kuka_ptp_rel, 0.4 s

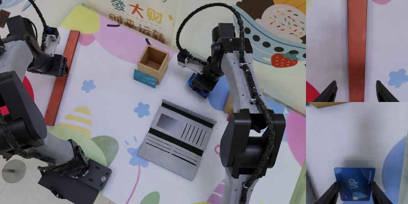R joints 25 136 116 -67 -13 -58, 414 2 42, -5 23 -97, 99 -11 -8, 52. L joints 46 94 58 -41 7 28, 242 452 60, 24 8 -97, 30 -95 -1, 61. Camera 55 1 811, 28 14 -95, 44 -90 0

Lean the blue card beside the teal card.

R: PTP_REL {A1 -1.59, A2 -4.35, A3 -11.00, A4 13.67, A5 -14.40, A6 -0.45}
R: GRIP(45.4)
L: GRIP(61.4)
